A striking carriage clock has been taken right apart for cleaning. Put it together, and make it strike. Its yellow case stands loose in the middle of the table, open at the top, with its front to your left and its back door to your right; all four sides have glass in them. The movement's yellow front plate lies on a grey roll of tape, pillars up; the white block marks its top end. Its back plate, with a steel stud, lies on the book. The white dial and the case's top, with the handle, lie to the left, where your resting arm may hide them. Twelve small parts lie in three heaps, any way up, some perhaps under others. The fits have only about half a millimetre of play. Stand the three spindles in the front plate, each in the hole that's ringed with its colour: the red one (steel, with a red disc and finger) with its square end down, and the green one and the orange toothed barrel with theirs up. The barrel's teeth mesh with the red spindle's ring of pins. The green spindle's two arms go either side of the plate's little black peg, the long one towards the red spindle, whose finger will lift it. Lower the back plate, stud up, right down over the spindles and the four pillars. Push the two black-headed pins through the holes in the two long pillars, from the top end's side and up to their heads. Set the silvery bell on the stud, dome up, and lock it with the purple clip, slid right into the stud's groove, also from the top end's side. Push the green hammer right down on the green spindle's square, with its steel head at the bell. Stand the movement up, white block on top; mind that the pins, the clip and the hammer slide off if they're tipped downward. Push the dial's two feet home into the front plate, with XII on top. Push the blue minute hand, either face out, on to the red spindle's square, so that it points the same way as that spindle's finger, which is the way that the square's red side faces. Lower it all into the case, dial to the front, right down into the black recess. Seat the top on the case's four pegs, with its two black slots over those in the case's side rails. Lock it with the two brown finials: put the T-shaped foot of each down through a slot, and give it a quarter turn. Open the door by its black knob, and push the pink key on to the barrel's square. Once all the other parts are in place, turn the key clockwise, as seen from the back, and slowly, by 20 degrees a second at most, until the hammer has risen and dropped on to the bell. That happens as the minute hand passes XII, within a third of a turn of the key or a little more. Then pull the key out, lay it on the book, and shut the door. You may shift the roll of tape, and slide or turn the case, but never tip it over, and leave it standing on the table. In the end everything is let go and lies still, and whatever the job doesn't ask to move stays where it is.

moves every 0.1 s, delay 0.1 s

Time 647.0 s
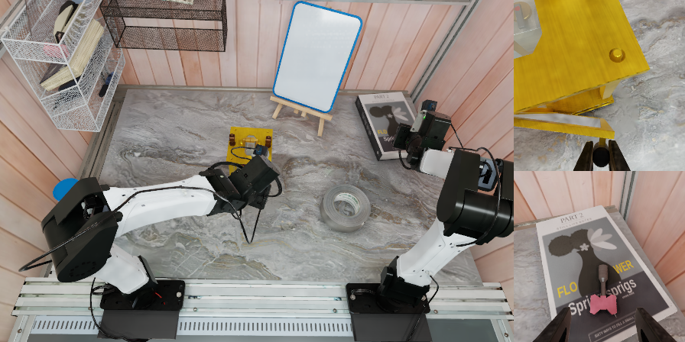C557 R623681405524552582596501472052 L506680354519578559596499470013

L500498517504474500500
L500498517504475500500
L499498516505476500500
L500498516505478500500
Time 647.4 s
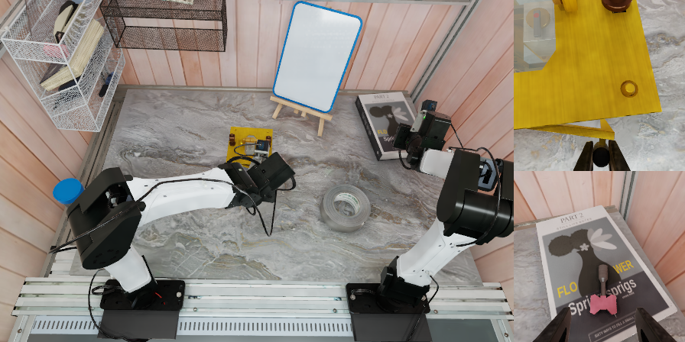C557 R623681405524552582596501472052 L508680357509579561599500486013

L500498515505479500500
L501498514505483500500
L501497512506487500500
L501498510506490500500
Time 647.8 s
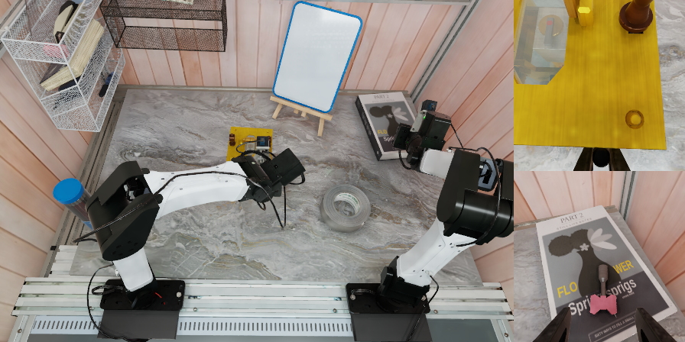C557 R623681405524552582596501472052 L509680360501579561600499499013

L500497509506492500500
L500498508506493500500
L500497508507493500500
L500497508507493500500
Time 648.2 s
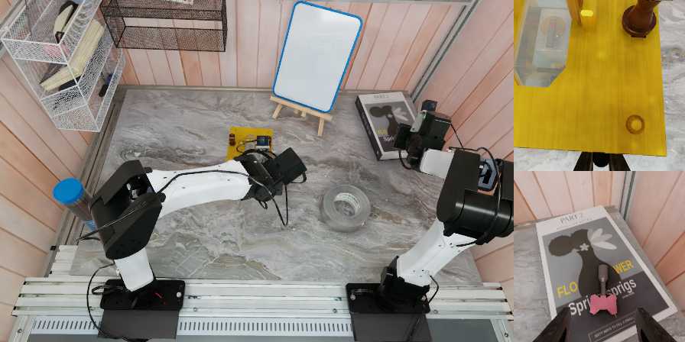C557 R623681405524552582596501472052 L509680360500579561600499501013

L500497508506493500500
L500498508506494500500
L500498507506495500500
L500498506505497501500
